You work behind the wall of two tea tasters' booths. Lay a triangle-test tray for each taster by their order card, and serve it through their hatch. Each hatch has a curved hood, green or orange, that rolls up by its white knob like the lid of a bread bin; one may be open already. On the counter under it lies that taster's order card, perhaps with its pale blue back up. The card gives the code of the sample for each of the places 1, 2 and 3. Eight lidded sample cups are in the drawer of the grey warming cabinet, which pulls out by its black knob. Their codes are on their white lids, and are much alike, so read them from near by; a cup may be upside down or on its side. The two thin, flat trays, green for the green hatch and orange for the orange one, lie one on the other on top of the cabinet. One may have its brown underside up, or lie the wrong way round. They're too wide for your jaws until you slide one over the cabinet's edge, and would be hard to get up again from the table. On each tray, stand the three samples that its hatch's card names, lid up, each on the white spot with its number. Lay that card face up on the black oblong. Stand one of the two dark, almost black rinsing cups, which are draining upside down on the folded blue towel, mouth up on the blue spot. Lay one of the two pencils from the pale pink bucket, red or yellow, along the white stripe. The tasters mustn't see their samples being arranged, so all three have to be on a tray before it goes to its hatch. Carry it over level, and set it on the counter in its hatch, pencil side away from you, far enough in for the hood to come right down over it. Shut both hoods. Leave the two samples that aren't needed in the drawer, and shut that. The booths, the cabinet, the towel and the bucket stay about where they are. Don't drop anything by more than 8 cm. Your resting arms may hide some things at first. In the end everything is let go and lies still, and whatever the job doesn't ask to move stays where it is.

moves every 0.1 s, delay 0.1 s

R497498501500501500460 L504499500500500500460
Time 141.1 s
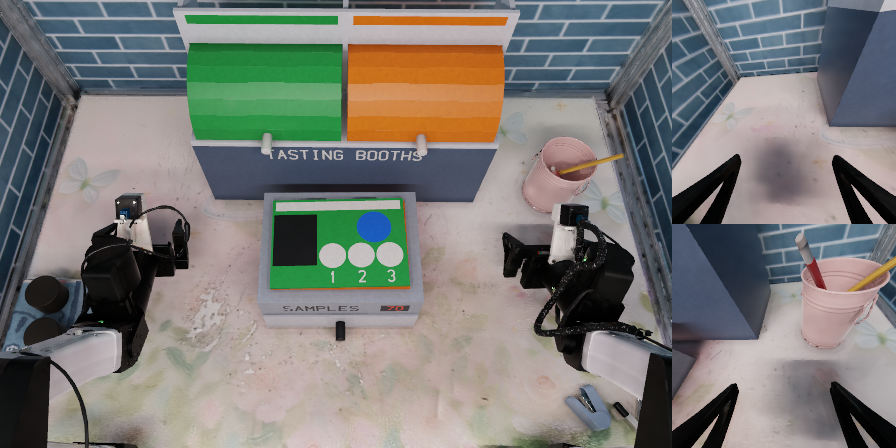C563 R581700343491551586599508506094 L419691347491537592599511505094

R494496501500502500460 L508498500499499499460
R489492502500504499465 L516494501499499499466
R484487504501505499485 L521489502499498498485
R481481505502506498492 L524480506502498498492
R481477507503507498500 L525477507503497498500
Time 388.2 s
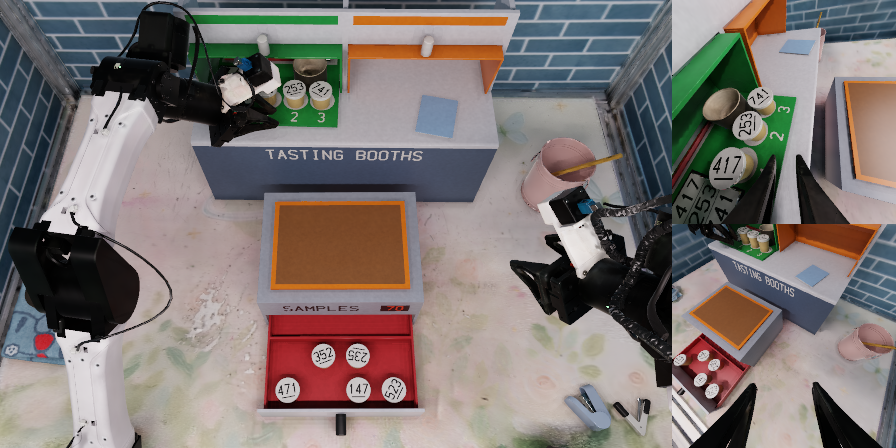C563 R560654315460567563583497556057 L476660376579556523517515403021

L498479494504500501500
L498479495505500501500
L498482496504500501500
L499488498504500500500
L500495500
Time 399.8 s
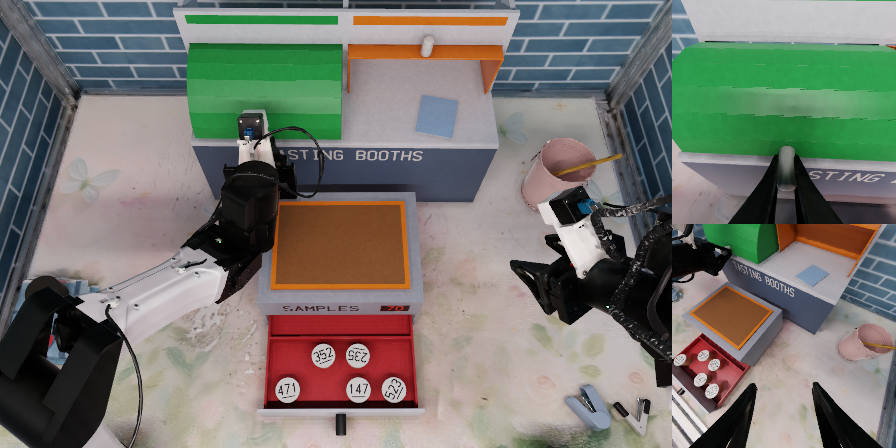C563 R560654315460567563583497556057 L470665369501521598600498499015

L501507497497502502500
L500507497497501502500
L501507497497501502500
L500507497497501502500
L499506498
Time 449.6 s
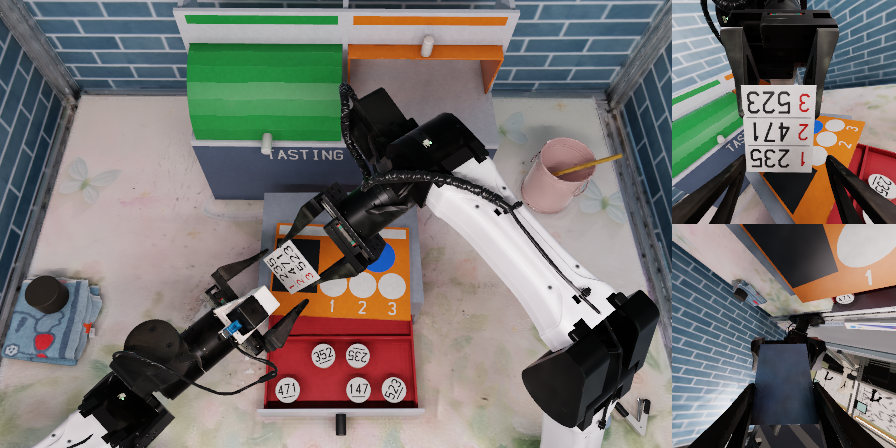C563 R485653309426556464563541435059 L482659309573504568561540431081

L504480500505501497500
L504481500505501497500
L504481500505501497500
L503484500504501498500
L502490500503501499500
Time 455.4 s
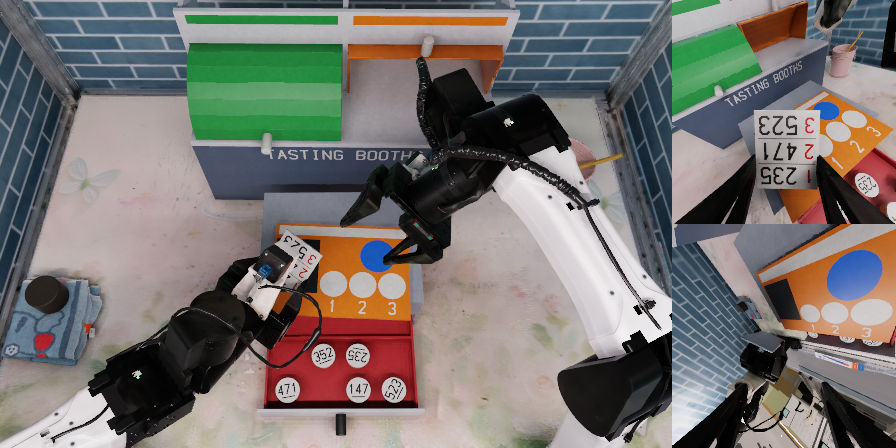C563 R508652316432571480572559463075 L482664315546541578581517444059

R530494510531491498500 L491515499476482503500
R530493509532491497500 L491516499476482503500
R529493510532490497500 L491515498476482504500
R529492510532490497500 L491515497477482504500
R529492511532490497500 L490514497477482504500
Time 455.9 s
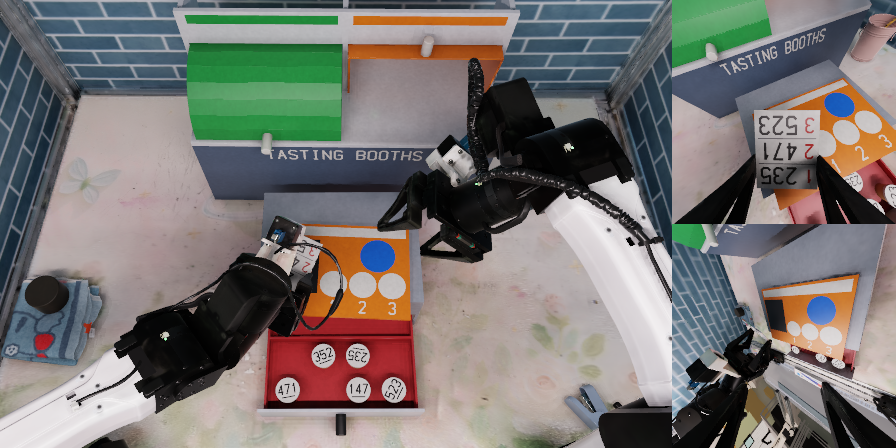C563 R519651318435576498576564489075 L482668318530563571590506457059

R530492509532491497500 L490513498477481504500
R531492508532491497500 L492511499476482504500
R530491507532491497500 L492511501476482504500
R527491508530491497500 L491511500477483504500
R520491508525492497500 L490511496480486503500
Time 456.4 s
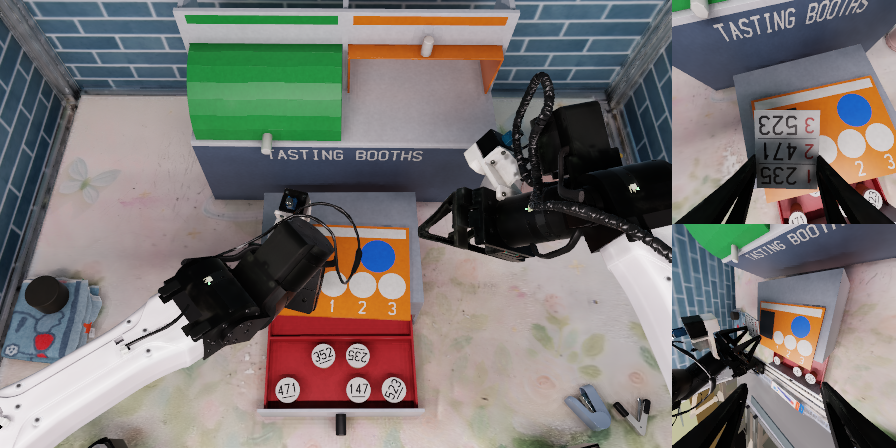C563 R532650318437576516578561515075 L484671321515580558597500475059

R516492508522493497500 L490511494482488503500
R513493507519494498500 L490509493485490503500
R513493505517495498500 L492507495486491503500
R511492505516495499500 L492506496488492503500
R508491504515495500500 L492505497489492503500
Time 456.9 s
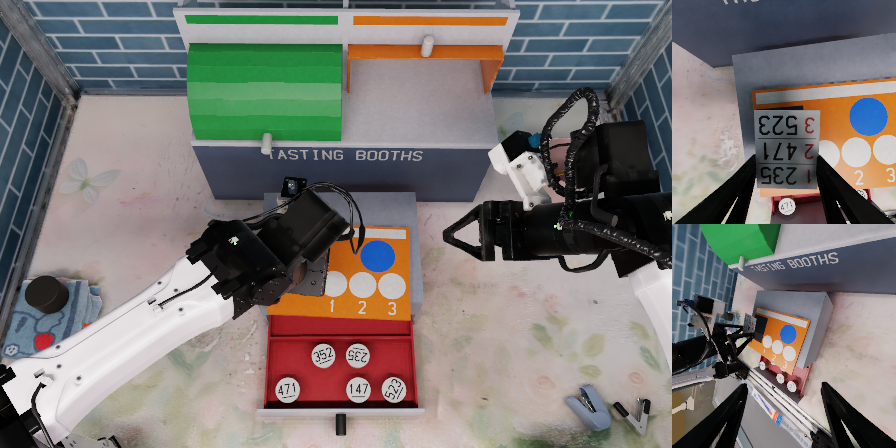C563 R539650319439574527579554529075 L483674322507589545599499486059

R506492504513496500500 L492505496490493503500
R503492503510497500500 L493504496492494503500
R502492503508498500500 L493504497493495502500
R501493502507498501500 L494503498494496502500
R502494502506499501500 L494502500495497502500
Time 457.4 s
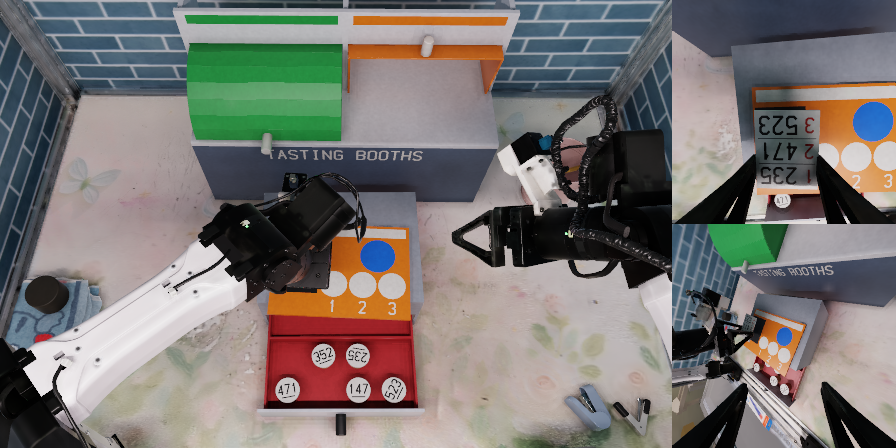C563 R541650319439573532579551535075 L484675323505592540600499491059

R501494502505499501500 L494501499496497502500
R500492502506499501500 L494502498496498502500
R500492502505499501500 L493502497496498502500
R500492502505499501500 L493502497497498502500
R500493503505499501500 L493502498497498503500
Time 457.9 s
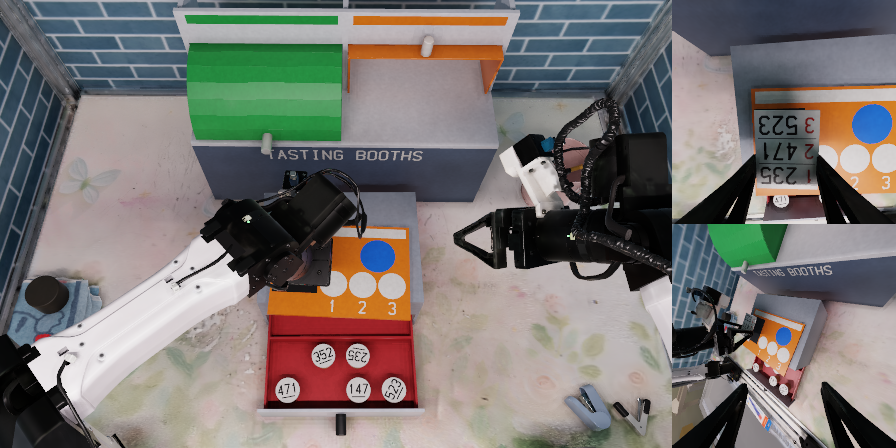C563 R542650319439572532579551535075 L484675323505592539600498492059

R500493502505499501500 L493502498497498503500
R499495502504499500500 L494501498497498502500
R499497501 L495501498498498501500
L497501498
hold
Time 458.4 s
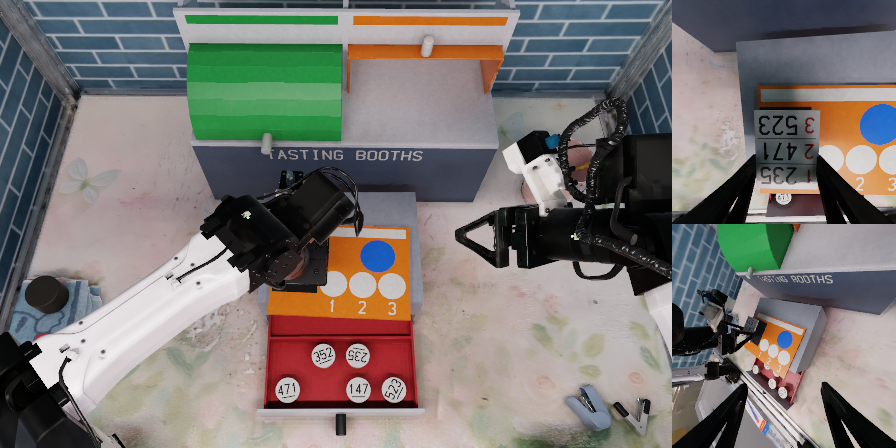C563 R542648319438570535578550538075 L482675323502593537600500494059

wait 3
L502504500
L503509500499501499500
L503513500
L502516500
L501517501
L502515502
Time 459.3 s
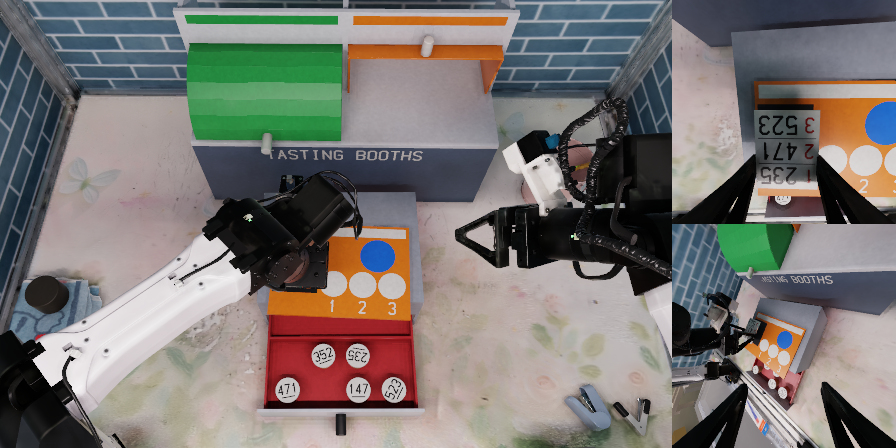C563 R542648319438570535578549538075 L482677322502594535600500494059

L502513503
L501513501500500500500
L499513500499500501500
L499510499
L499508500
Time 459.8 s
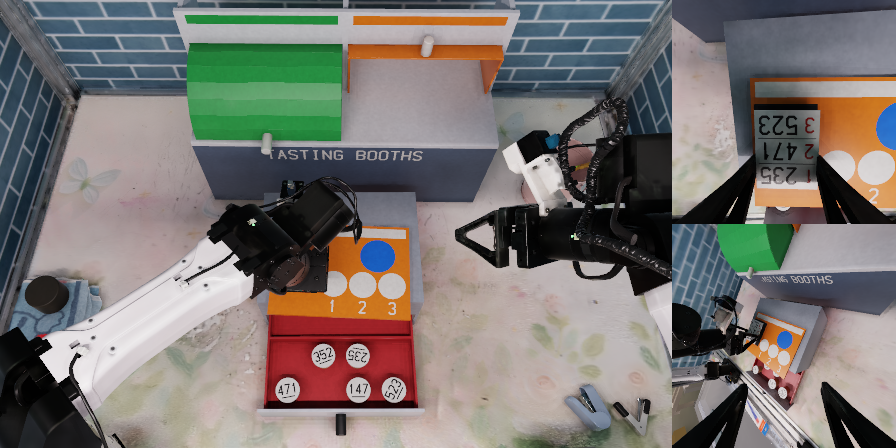C563 R542648319438570535578549538075 L482681322502594535600500494059

L500507500
L500507500
L500507500
L500507500
L500505500
L500503501
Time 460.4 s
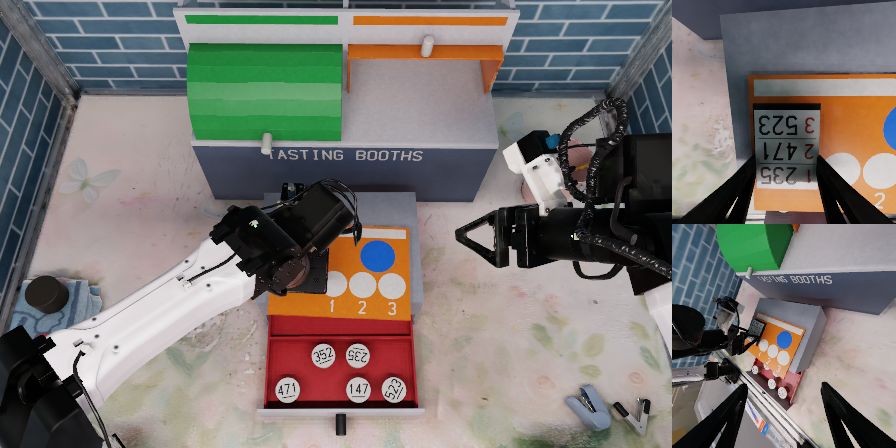C563 R542648319438570535578549538075 L482682322502594534600500494059

hold
hold
L500500501500500500518
L500500501500500500518
L499501500500500500511
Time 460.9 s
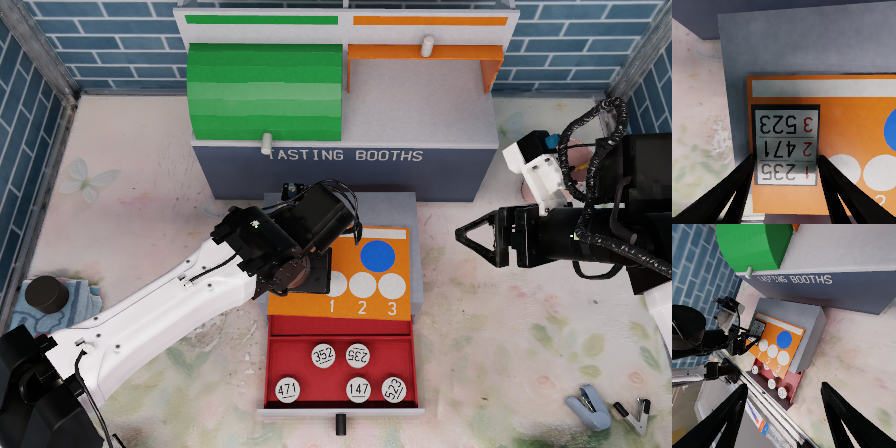C563 R542648319438571535578549538075 L482682322502594534600500494066

hold
L499501499
L499501499
L498499498
L498498497499500501500
L496491495498500502500
L493485493497500503500
L498481492500500502500
L506477494504499500500
L513477489508498499500
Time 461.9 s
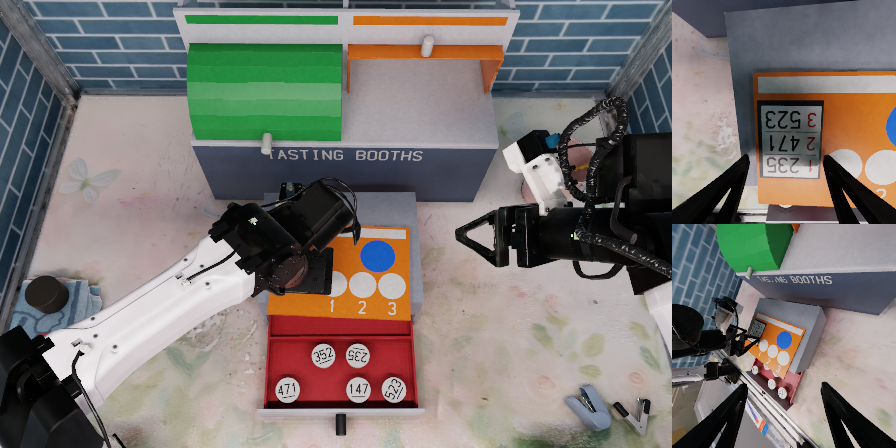C563 R542648320438570535578549538075 L481681321500594533600502495076

L518474484511497499500
L522473479514496498500
L521472478516495498500
L520476478518494497500
L520483478518494496500
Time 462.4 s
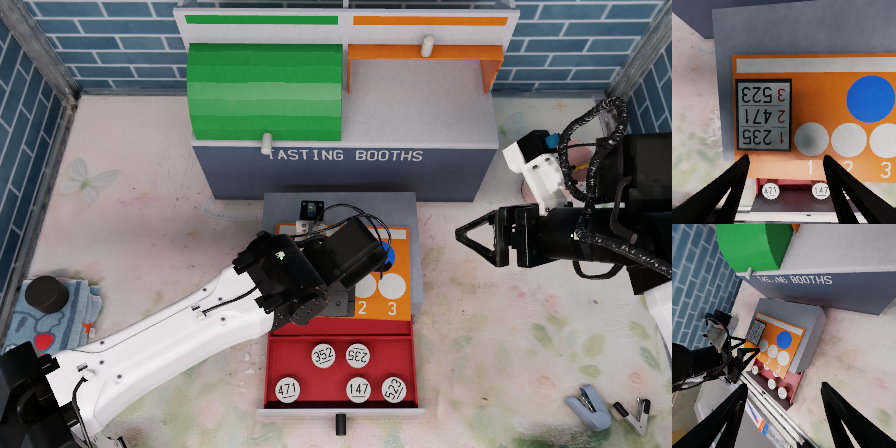C563 R542648320438570535578549538075 L490677313500591542600502495076

L520492479518494496500
L521496481519494494500
L521501482519495494500
L521506481518496494500
L516500490514496495500
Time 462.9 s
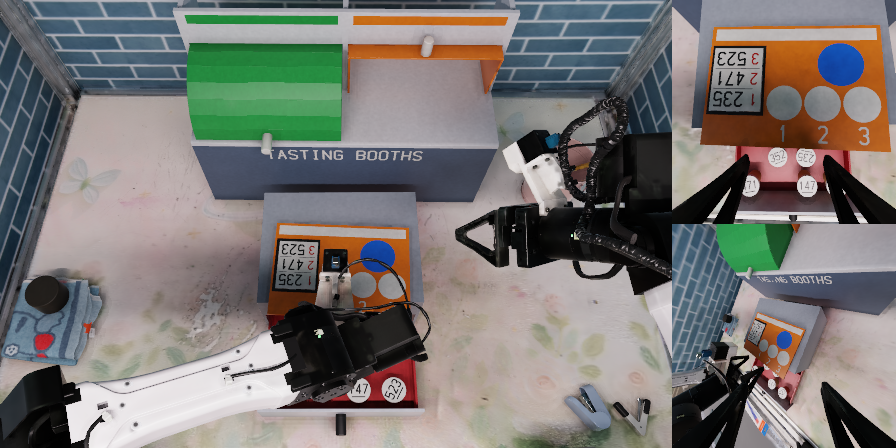C563 R542648320438570535578549538075 L497681301501583556600501497076

L515504491513497496500
L514508492512497497500
L511511491511498499500
L512510489510499499500
L510506492510498499500
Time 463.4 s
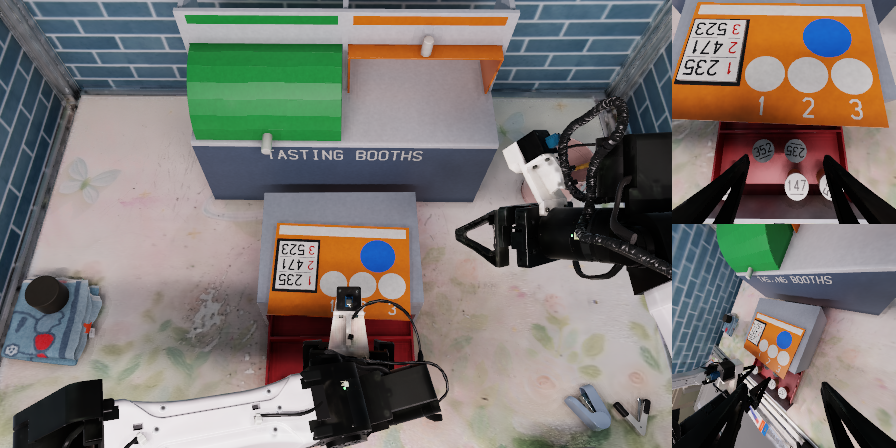C563 R542648320438570535578549538075 L502687295502577564600500498076

L508504494509498499500
L507503494508499499500
L505501495507499499500
L504500496507500500500
L505500496507500500500
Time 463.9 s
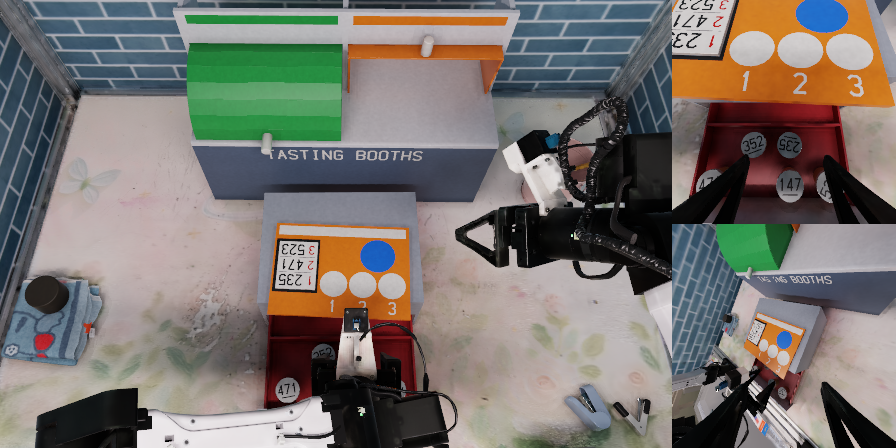C563 R542648319438570535578549538075 L504692291502574568600499499076

L504499497506500501500
L503499497505500501500
L501498497505501502500
L501497498504501501500
L501496498504501502500
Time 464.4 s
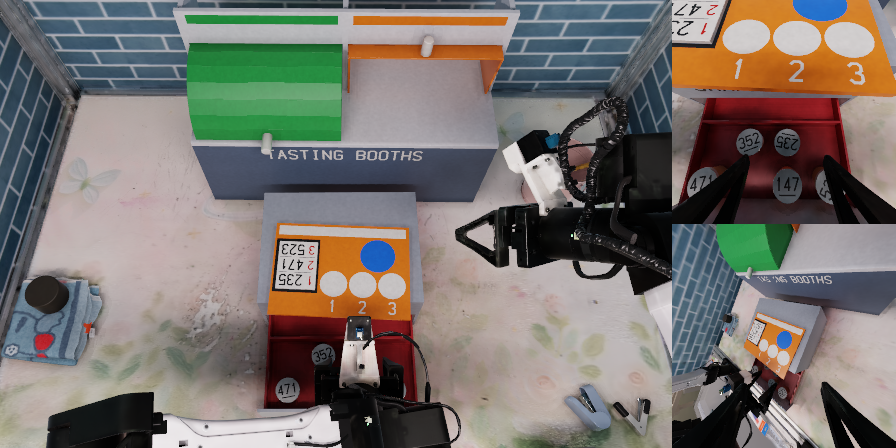C563 R542648319438570535578549538075 L505694290501572569600499499076

L501495499504501501500
L501495499504501501500
L502494499504501501500
L501494499504501501500
L501494499503500501500
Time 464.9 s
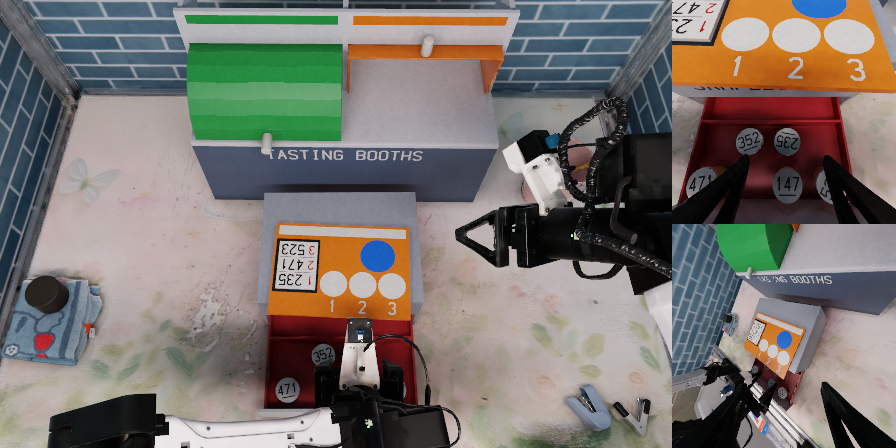C563 R542648319438570535578549538075 L505694290501571570600500498076

L501495501
L501496501
L501497501
L501497500
hold
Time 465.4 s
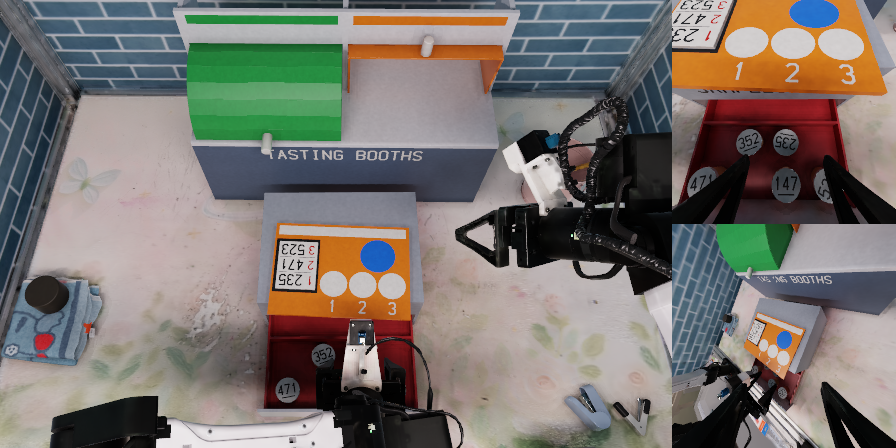C563 R542648319438570535578549538075 L505693290501570572600500499076

hold
hold
hold
hold
L502504502500501499477
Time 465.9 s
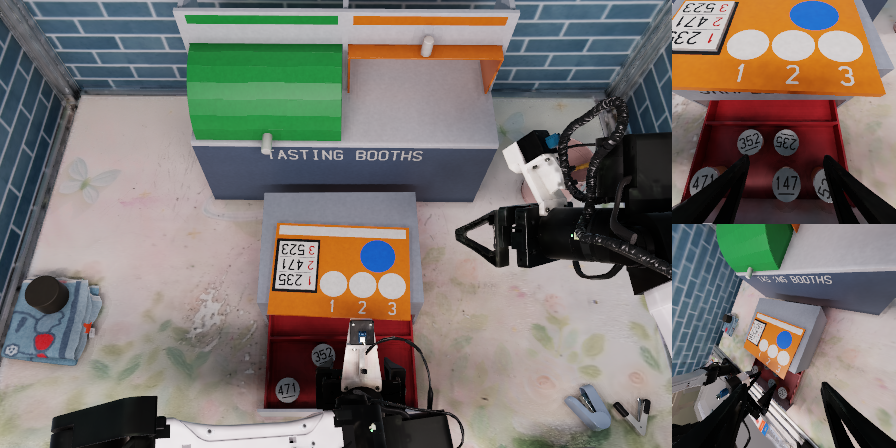C563 R542648319438570535578549538075 L505693290501570572600500499076

L504506505500501498477
L503511508500501498487
L501514510
L498516511
L497515511
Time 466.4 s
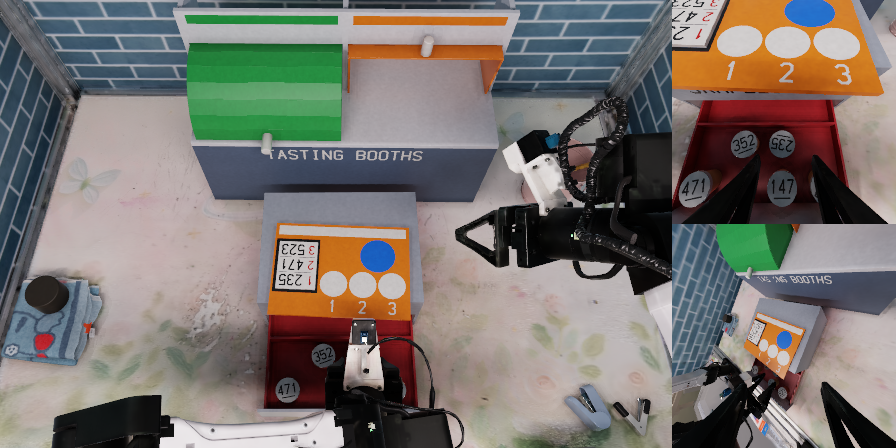C563 R542648319438570535578549538075 L506694291502569572600499498053

L498513509
L498513508
L498511507
L496511506499500501500
L495510505499500502500
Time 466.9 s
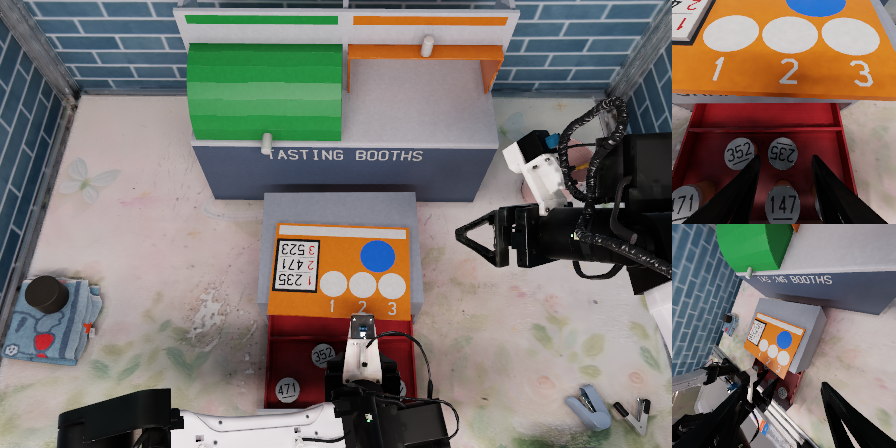C563 R542648319438570535578549538075 L506697293502569572600499498053

L495509504
L495508503
L495507503
L495506503
L496505502
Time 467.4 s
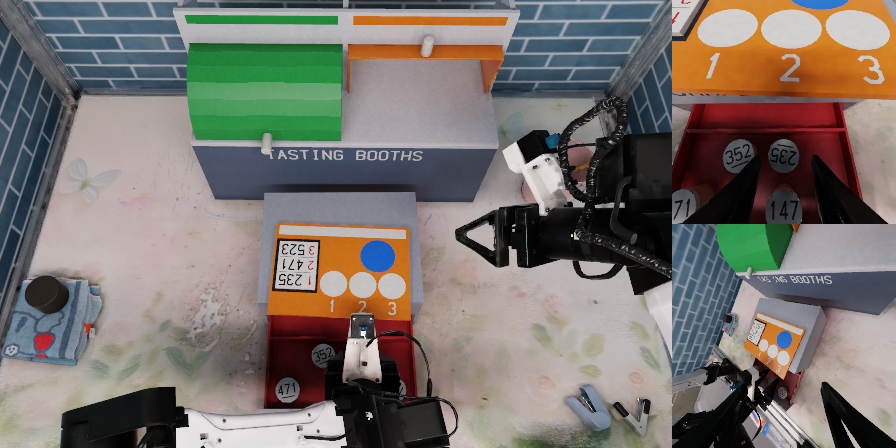C563 R542648319438570535578549538075 L506699294502569572600500498053

L499503501
hold
hold
L500502499
L500503499
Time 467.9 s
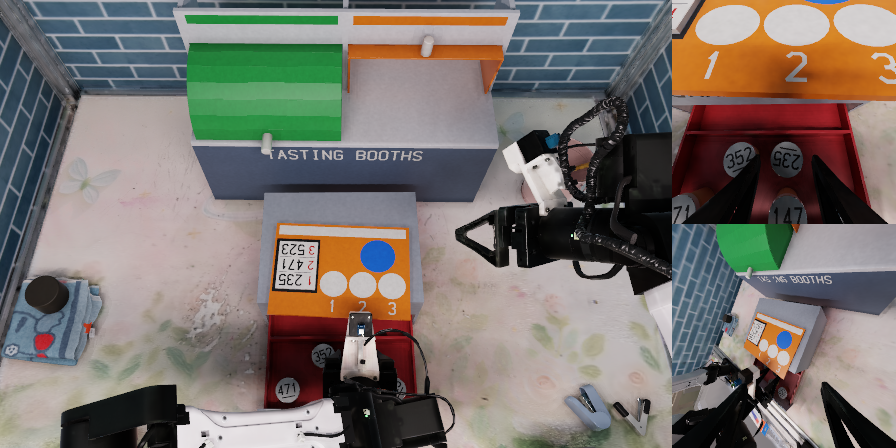C563 R542648319438570535578549538075 L505699294501569572600500498053

L501506500
L502508500500500499500
L502509500
L501509500
L502507500
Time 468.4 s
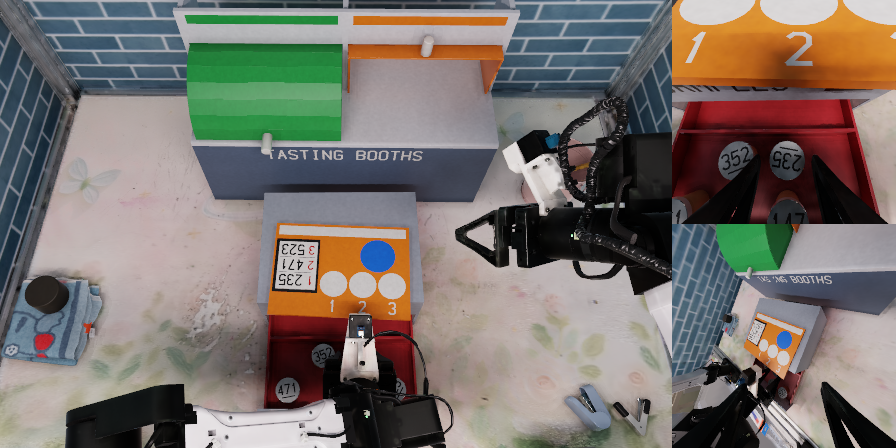C563 R542648319438570535578549538075 L505702294501569572600501498053

L501506500
L500506500500500500500
L499504500
L500502500
hold
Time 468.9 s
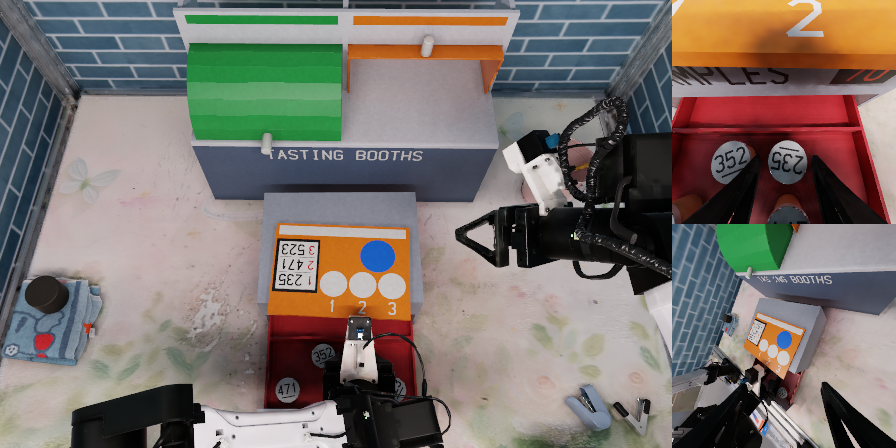C563 R542648319438570535578549538075 L505704294501569572600500498053

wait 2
L500500500500500500495
L500500500500500500495
L500500500500500500490
L500500500500500500490
L500500500500500500490
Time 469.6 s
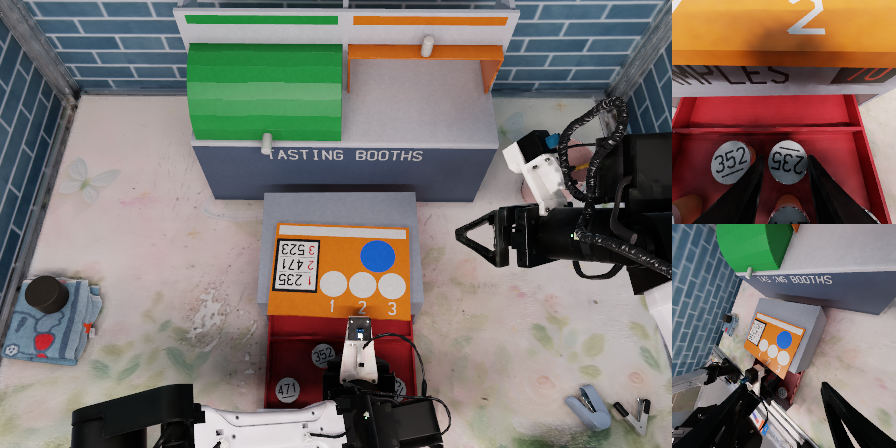C563 R542648319438570535578549538075 L505704294501569572600501498043

L500500500500500500490
L500500500500500500490
L500500500500500500490
L500500500500500500495
L500500500500500500495
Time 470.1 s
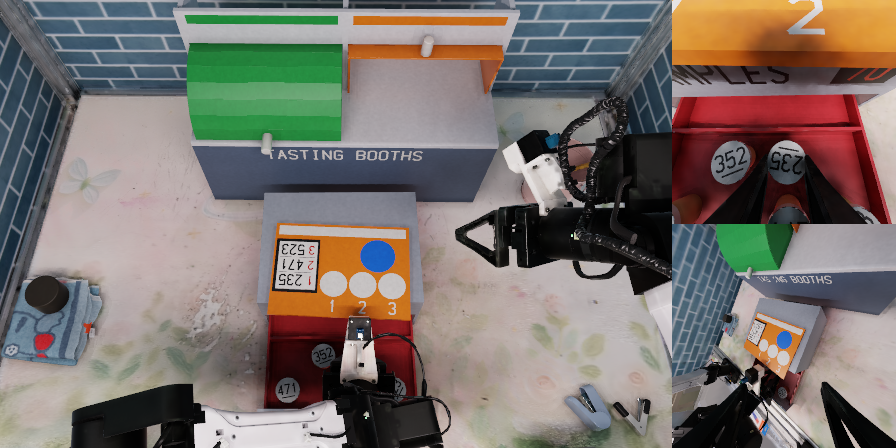C563 R542648319438570535578549538075 L505704294501569572600500498036

L500500500500500500495
L500500500500500500505
L498495499499500501500
L496490499499500503500
L493477498499499504500
L490465497499499505500
L487448494499497505500
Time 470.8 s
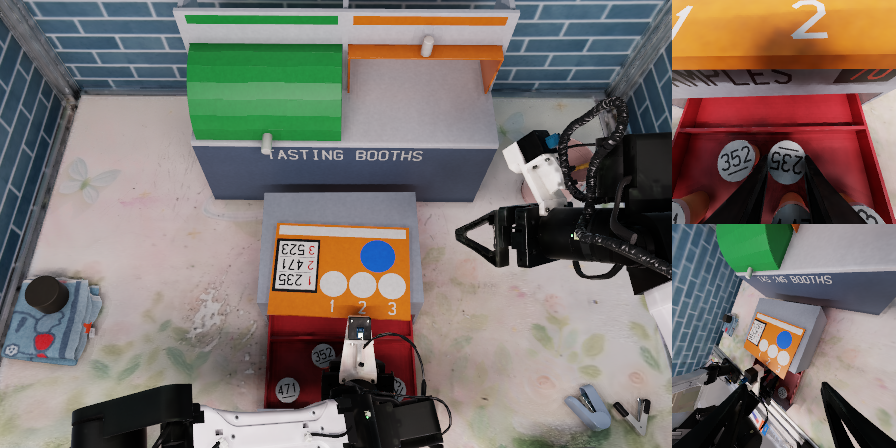C563 R542648319438570535578549538075 L504703294499570571600504497036

L482435490500496504500
L480425489500495503500
L476423489500494503500
L480432497501495502500
L483441505501496501500
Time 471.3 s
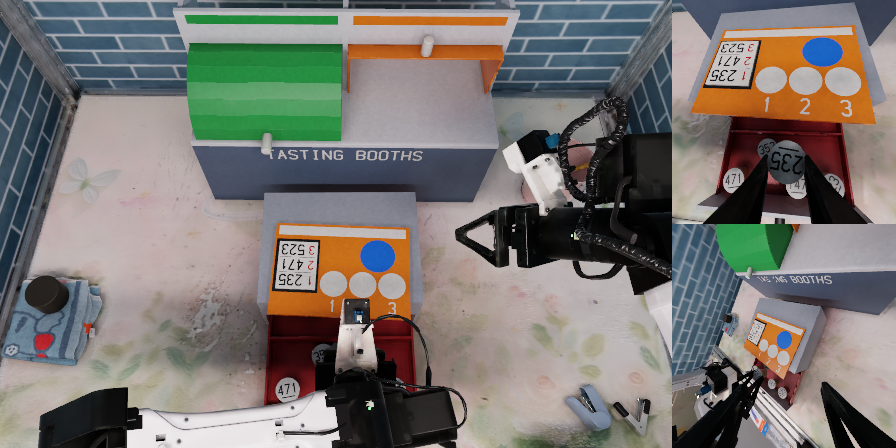C563 R542648319438570535578549538075 L502681293494571571600506502036

L487456507501497499500
L490464507502497497500
L492471516502498496500
L494474525502499495500
L493478535502499495500
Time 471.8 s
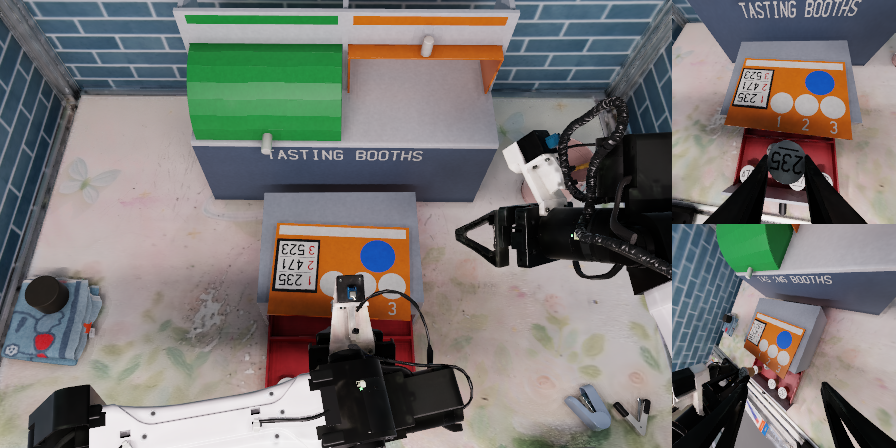C563 R542648319438570535578549538075 L500669297492570571600505506036

L496481535503499494500
L500483527503500494500
L502485521503501494500
L502487517502501495500
L501488516502501495500
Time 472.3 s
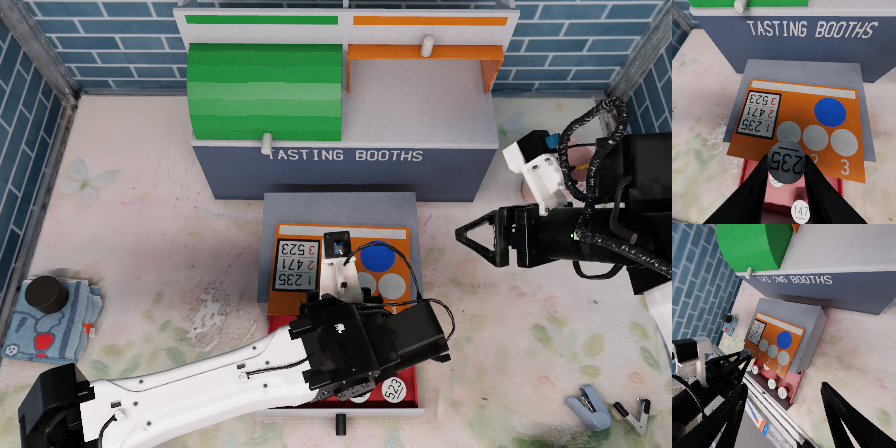C563 R542648319438570535578549538075 L497668309490570571599505510036

L501489513502501496500
L502490511502501496500
L502490509502500496500
L501491509501500496500
L501492508501500496500
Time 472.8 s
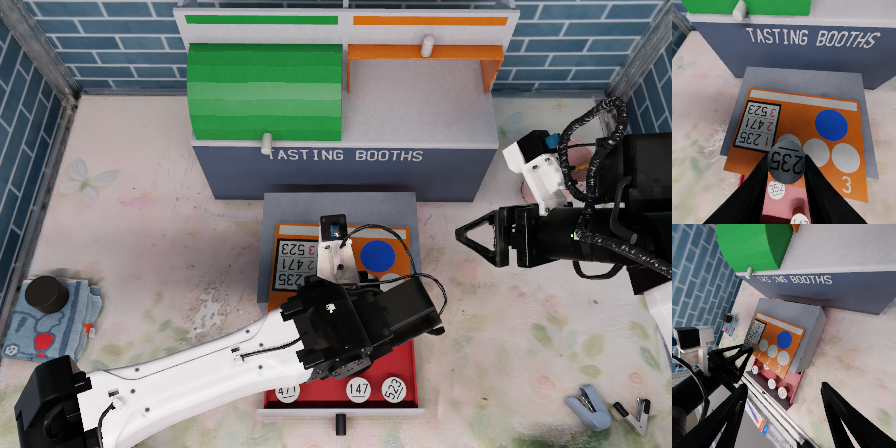C563 R542648319438570535578549538075 L496668314490570571599504511036

L501492507501500497500
L501492505502500497500
L502492503502500497500
L502493502502500497500
L502493501501500497500
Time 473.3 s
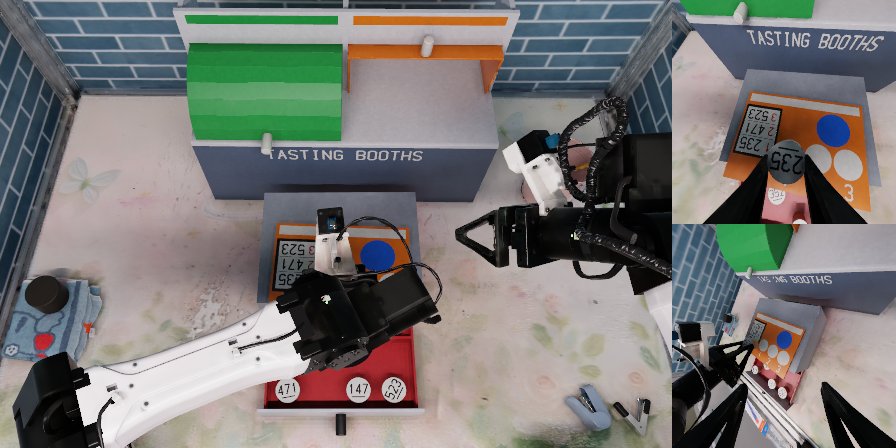C563 R542648319438570535578549538075 L495668316490570571599503511036

L502493501
L502493501
L501493501
L502493501
L501493501
L501493501
L501493501
L501494500
L501495500
L500496500
L500498500
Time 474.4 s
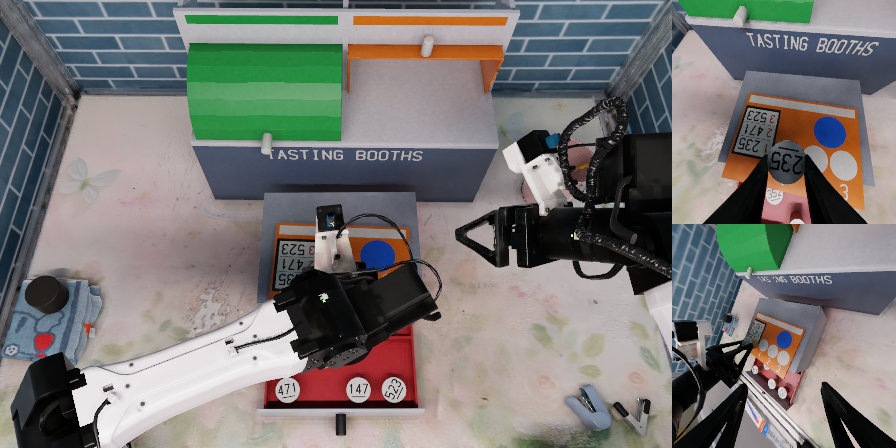C563 R542648319438570535578549538075 L496667316491570571599501511036

hold
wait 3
L501503500501500500500
L502506501
L503513501502500499500
L501519500
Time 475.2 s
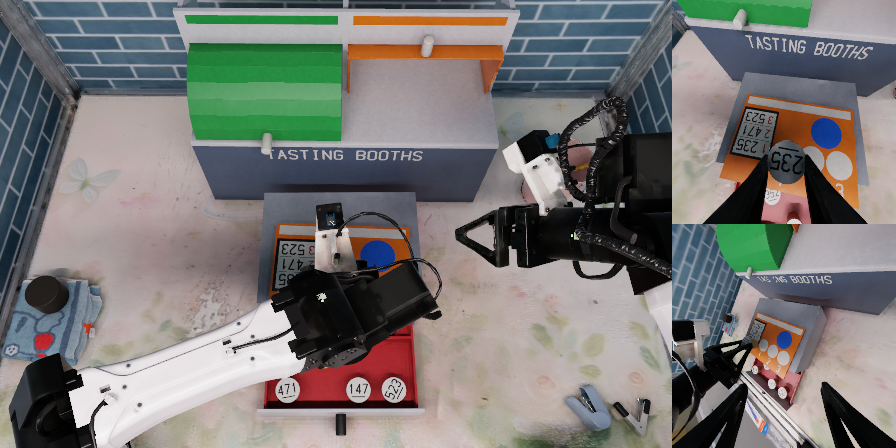C563 R542648319438570535578549538075 L496666317493569572599499511036

L500521499
L500517499
L501514499
L500514499
L499514499
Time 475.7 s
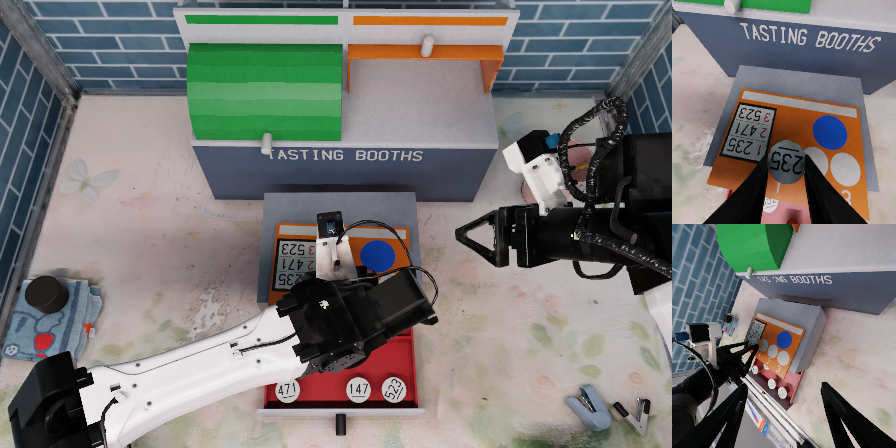C563 R542648319438570535578549538075 L497671317493569572599498511036

L499512498
L497512497500500503500
L496512497499500504500
L496511497499500504500
L496511497499500504500
